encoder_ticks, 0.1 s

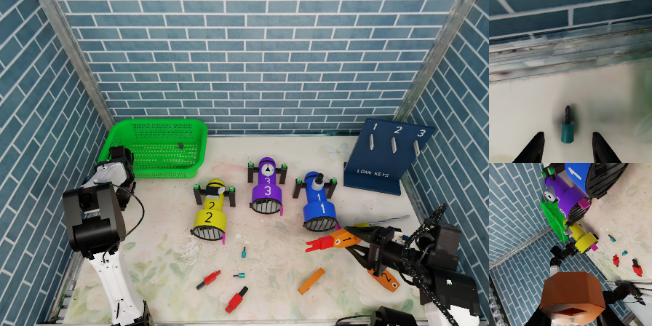R joints -16 34 40 -52 -57 76, 187 -211 228, 59 70 -40, -59 3 -81, 40. L joints 15 123 89 -45 -23 -65, 411 479 27, 8 42 -90, 99 -15 1, 45. Camera -106 45 886, 63 0 -78, -1 -100 0
1865,2438,2505,1451,1402,2916,40,2224,3444,3057,1540,1789,1313,45

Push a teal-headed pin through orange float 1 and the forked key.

1865,2438,2505,1451,1402,2916,0,2226,3448,3037,1566,1804,1332,45
